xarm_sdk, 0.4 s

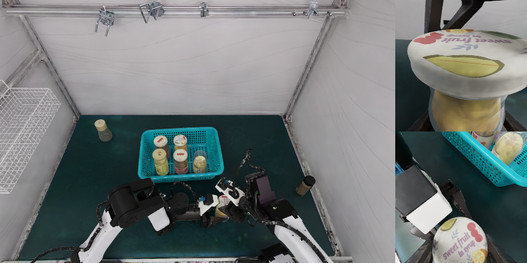R 195 -164 125, 39 54 -74, 81 -59 -1, 58. L 195 -159 51, 9 -99 -13, -99 -9 4, 61. Camera -127 -50 895, 65 -2 -76, -1 -100 1
right.set_servo_cartesian([194.7, -163.8, 125.2, -179.6, -41.9, 53.4])
right.set_gripper_position(529)
left.set_servo_cartesian([195.0, -158.7, 51.1, 161.2, -82.4, -66.0])
left.set_gripper_position(555)

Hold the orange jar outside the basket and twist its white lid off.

right.set_servo_cartesian([183.3, -159.3, 128.9, -177.7, -42.2, 78.0])
right.set_gripper_position(343)
left.set_servo_cartesian([186.6, -157.6, 44.5, 165.0, -81.7, -80.5])
left.set_gripper_position(387)
